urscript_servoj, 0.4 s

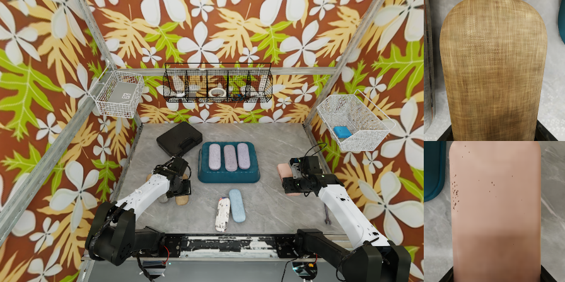R joints 0 61 44 -50 -1 -2, 238 -296 106, 39 3 -92, 6 -100 0, 67. L joints -20 76 44 -46 0 -28, 228 217 54, 19 -8 -98, 11 -99 10, 63. Camera -117 63 864, 64 1 -77, 0 -100 -1
servoj([0.0087, 1.0609, 0.7644, -0.8689, -0.0171, -0.0375]) # right
rq_move(72) # right
servoj([-0.3547, 1.3269, 0.7648, -0.8093, 0.0046, -0.4820]) # left
rq_move(83) # left

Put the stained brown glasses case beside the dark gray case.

rq_move(115) # right
servoj([-0.2506, 1.3774, 0.7433, -0.7095, 0.0488, -0.3280]) # left
rq_move(112) # left
